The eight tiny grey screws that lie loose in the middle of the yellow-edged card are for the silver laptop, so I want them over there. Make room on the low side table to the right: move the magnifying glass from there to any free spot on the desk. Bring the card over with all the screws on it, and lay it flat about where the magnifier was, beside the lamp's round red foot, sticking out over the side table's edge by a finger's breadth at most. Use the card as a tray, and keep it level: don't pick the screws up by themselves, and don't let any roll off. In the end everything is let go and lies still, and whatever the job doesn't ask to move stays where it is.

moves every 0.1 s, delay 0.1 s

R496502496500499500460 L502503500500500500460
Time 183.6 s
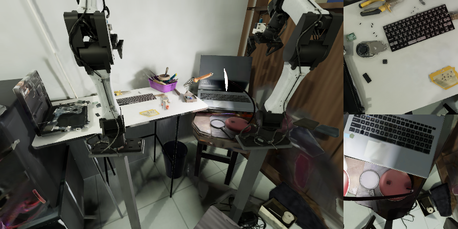C531 R602539459495588548600500509095 L427540445496588547600500508095

R491503492500497500460 L504506499500499500460
R481507482500494500471 L508511498500498500460
R473508474500492500490 L512513497501497500460
R478504477501494500495 L509507497502496501460
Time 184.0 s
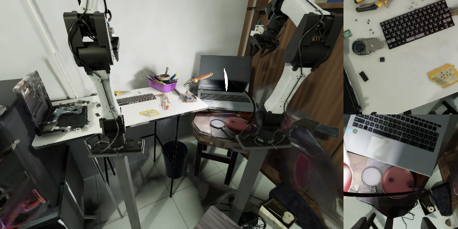C531 R599542456493588546599501514049 L429544445497590544600499507036

R479504477501494499500 L509507498503495501474
R477508476500494499500 L509510499503494501491
R472513471499492499500 L512515498503494500500
R472512469500493499500 L514518497503493500500
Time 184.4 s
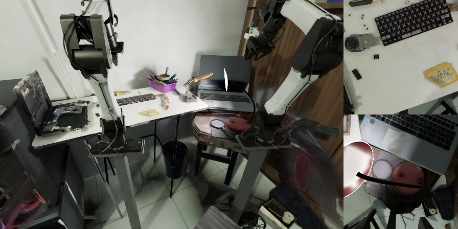C531 R589544448488588545597501525047 L434549444496590544600500509000

R474510470500494499500 L516519498503492501500
R475511471500494499500 L517520498503491501500
R476512472500495499500 L518523499503490501500
R476513472499496499500 L518525499504489501500
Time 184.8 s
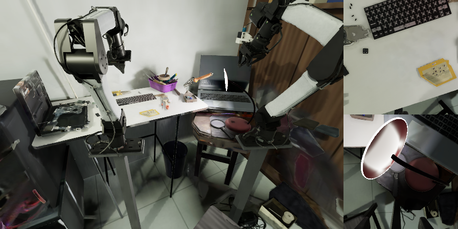C531 R578548437482588543593501538047 L441558441495590542599500511000

R477512473500496499500 L518526499504488500500
R480516477500498499500 L518526499505487500500
R483520480500500499500 L518526500505487500500
R486521485501501499500 L518526500505487500500
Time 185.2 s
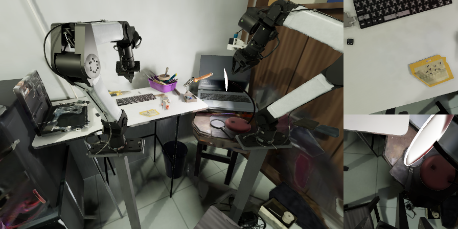C531 R569553426477589538587501549047 L450569439492591541599501517000

R489525491501502500500 L518526500505487500500
R491530497502503500500 L519527500505486500500
R493532499502503500500 L519527500504487500500
R493534502503502500500 L517527501503487501500
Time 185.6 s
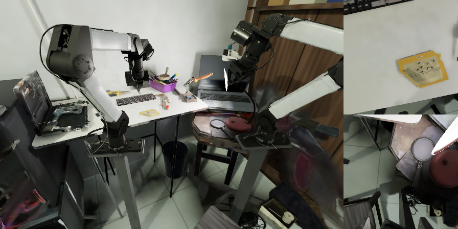C531 R565563421478591535586501552047 L458579437489591541597501523000

R494535505503502501500 L516526501503487501500
R495537506503502501500 L515525501503488501500
R494537507503501502500 L513522500503489500500
R492537507503501502500 L511520500504490501500
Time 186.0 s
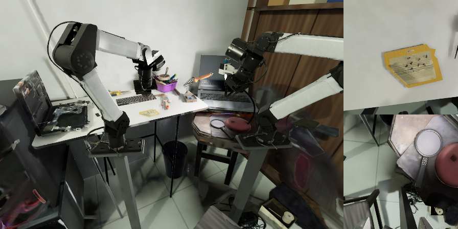C531 R564577420480592533586500551047 L466588436486591539595501530000

R491537507503500502500 L510519500503491501500
R491537506503500502500 L508517500503492501500
R490538506502499502500 L506515500502492501500
R490538505502499502500 L504512500502493502500
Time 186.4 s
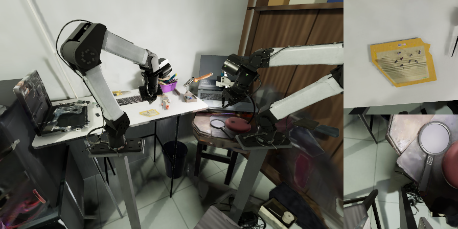C531 R563591420481593532586499552047 L471595435485591539594500535000

R490538507502500503500 L502510500502494502500
R491539507502500503500 L500509499502495503500
R492537507502500503500 L498507499502496503500
R497535512503502504500 L496505499501497503500
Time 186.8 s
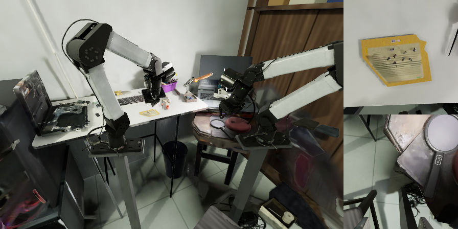C531 R563606420482593531586499552047 L473598435484590540592499539000

R501534517503504504500 L494503499501497504500
R503529519504504504500 L493502499500498504500
R507526522505504504500 L493502499500498504500
R510523524506505505500 L493501499500499504500
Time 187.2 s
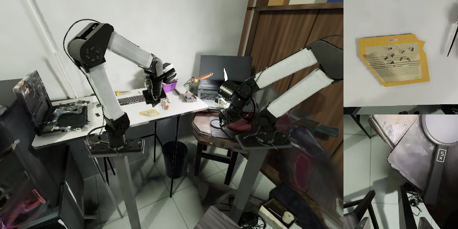C531 R566619423485594531589499546047 L474598435484590540592498540000

R513522525506506504500 L493501499500499504500
R507514520505503503500 L493501499500499504500
R504510519505501503500 L493501499500499504500
R503508518506501504500 L493501498500499504500
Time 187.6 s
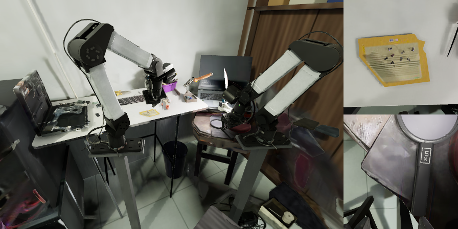C531 R572627428487593533592499538047 L474598435484590540592498540000

R507510515504501502500 L493501498500499504500
R506509512503501501500 L493501498500499504500
R503506512504500502500 L493501498500499504500
R502504510504500502500 L493501498500499503500
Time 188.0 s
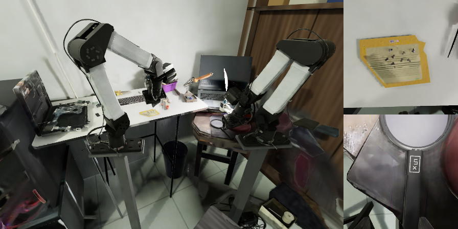C531 R574630432487593535594500535047 L474598436484590541592498540000

R503505507 L494502498499499503500
R503505506502500500500 L494502497499499503500
R504506506 L494501497499499503500
R505506505501501500500 L494501497499499503500
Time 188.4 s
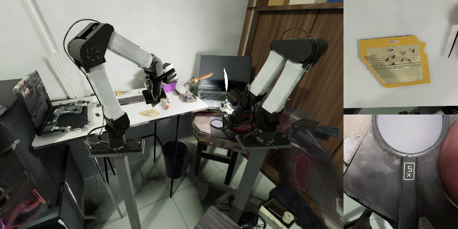C531 R575632434486592537594501533047 L474598436483590541592499540000

R504504504 L494501498499499503500
R502502502 L494501498499499503500
L494501498499499503500
L495501497499499503500
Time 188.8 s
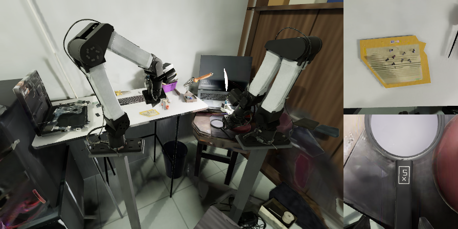C531 R576633436486591538595501532047 L474598436483590541592499540000

R502501498 L495501497499499503500
R502501498 L495501498
R501501499 L495501499
L496501499
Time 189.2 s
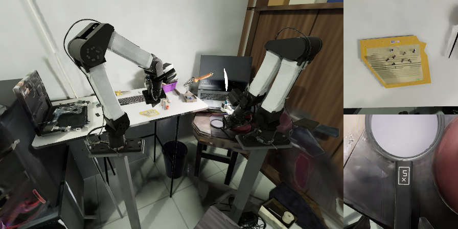C531 R576633436486591539595501532047 L474598436483590541592499540000

L496501498
L496500498
L495500498
L495500499
L496500499
L496500499
L496500499
R501502500 L494501503502500503500
R502504501 L493503507504500504500
R504508502 L489507517507500506500
R504510503 L486510527511500507500
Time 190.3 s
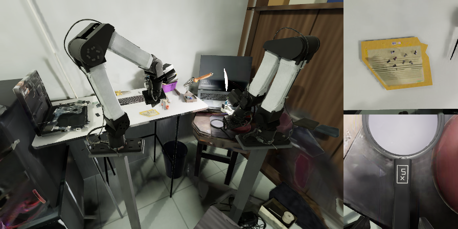C531 R577634435487592538595500532047 L473599436482589542591500540000

R503511504 L483511537515500508500
R500509506503499501500 L484510541517500508500
R498505508504499502500 L489505538516501507500
R497502509505499502500 L492503535515501506500
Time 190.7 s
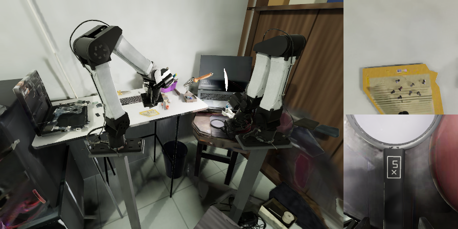C531 R579639434489593535595500532047 L468605444475583550591502541000

R497501509504499502500 L493502530513501505500
R497501506503499502500 L493502526511500504500
R497501505 L493502522509500504500
R497500504 L495499516507500503500
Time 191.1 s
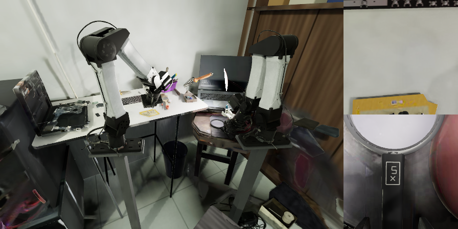C531 R579640436487592537595500532047 L466607452473576558591502541000

R498501503 L495500513506500502500
R499501502 L495502511504500502500
R499502501 L494504510503500502500
R499502501 L494505510503500502500
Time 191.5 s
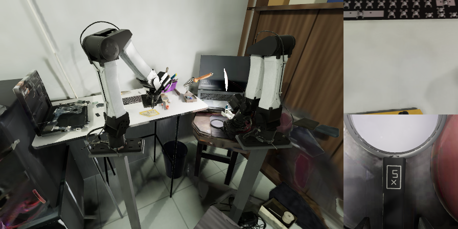C531 R579641436487591538595500532047 L466608455472574562591501540000

R499502501 L495503507503500502500
L495503507
R499501501 L495503506
L495502505
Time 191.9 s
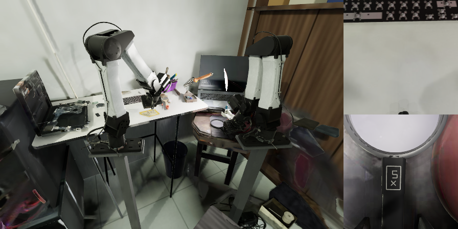C531 R579641436487591538595500532047 L465609457472573563592500540000

L495501504
L496500503
L496500502
L496500502
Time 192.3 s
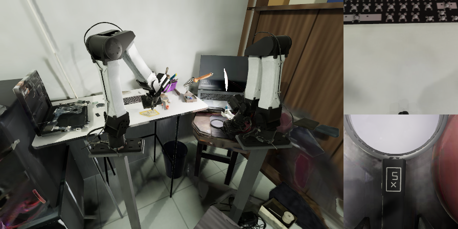C531 R579641437486591539595500532047 L465610457472572563592500540000

L496500502
L496500502
L496500502
L496500501
L496500502
L496500501
L496500501
L497500501
R500500500500500499493 L496504501
R500500500500500499493 L496507501
R500500500500501500486 L495512501
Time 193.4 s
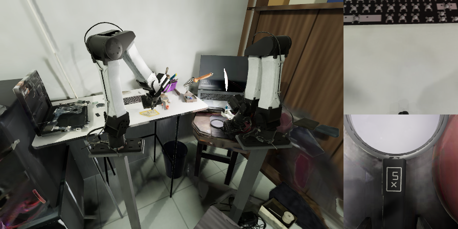C531 R579642437486591539595501532042 L465610457472572564592500540000

R500500500500501500486 L494515501
R500500500500501500486 L495513502
R500500500500500500486 L496511503
R500500500500500500486 L498510499
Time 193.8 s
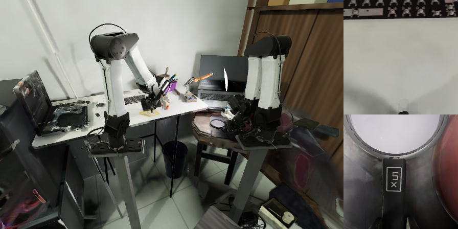C531 R579642437486591539595501532023 L464614458471571564591501541000

R500500500500501500488 L498510494
R500500500500501500493 L500510486496501500500
R500500500500501500493 L501510481495501501500
R500500500500501500493 L502510476495501501500
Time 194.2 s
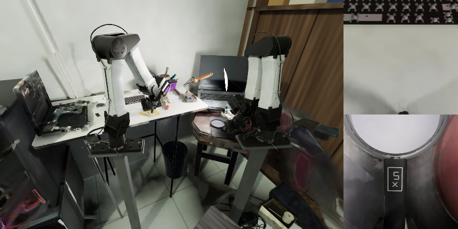C531 R579642437486591539595501532021 L464614459471569567591499541000

L503510472494501501500
L503509470494501500500
L502509470494500500500
L501509469494500500500
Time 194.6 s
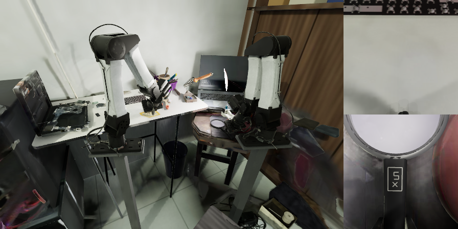C531 R579642437486591539595501532021 L466614455471568568591498541000

L501509470494500501500
L500509470493500501500
L500509471493500501500
L498510474493499501500
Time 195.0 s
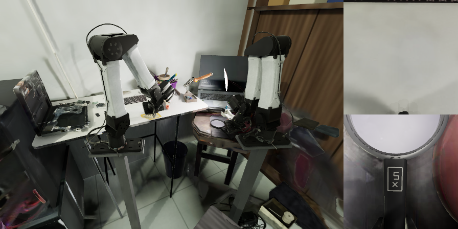C531 R578641437486591539595501532021 L468613449472568568591497541000

L496510477493499501500
R500499500 L495506481493500501500
R500497499 L494502483493500501500
R499493499 L495493485493501502500
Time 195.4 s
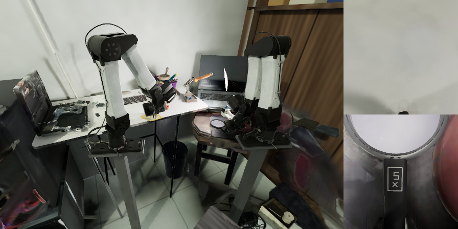C531 R578641437486591539595501532021 L468613446471568567591498542000

R497488498 L497484488495501501500
R496485499 L501477490495501500500
R497485499 L505472491496501498500
R499489499 L511476479492501496500
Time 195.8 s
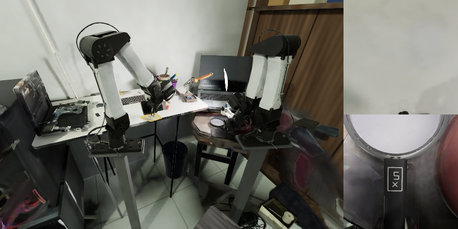C531 R577638436485591539595501532021 L467609443470570565591501541000

R500492499 L513483467487500495500
R500494501 L510492469487500496500
R499495505 L506496469487498497500
R498495508 L504498470488498497500
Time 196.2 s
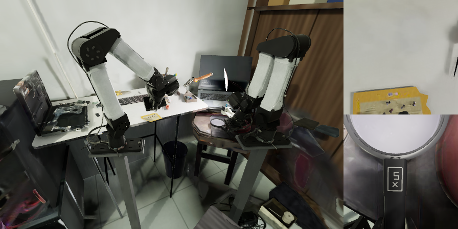C531 R577637433487592536595501532021 L472603438474576560592500540000

R497494510503500500490 L507496471489498496500
R497494510503500500490 L508494475490499495500
R496494510504500501490 L506494478491498496500
R496494510504500501490 L504495483493498497500
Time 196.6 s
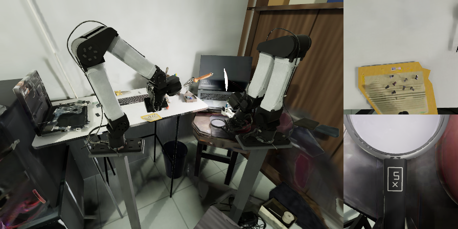C531 R578637433487593536595501532021 L474603431476581553592501540000

R496494510504500501490 L503495485494499497500
R497493511504500501490 L503495486495499497500
R497494511504500501490 L504495486495499497500
R497494511504500501490 L505494487495499497500
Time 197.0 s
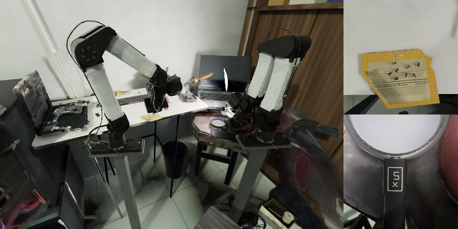C531 R578637433487593535595501532021 L475603427477584549591502541000

R497493511504500501490 L505494487495499497500
R497493511504500501490 L504494490496499497500
R497494511504500501490 L502495492497500498500
R497493511504500501490 L501495494497500498500
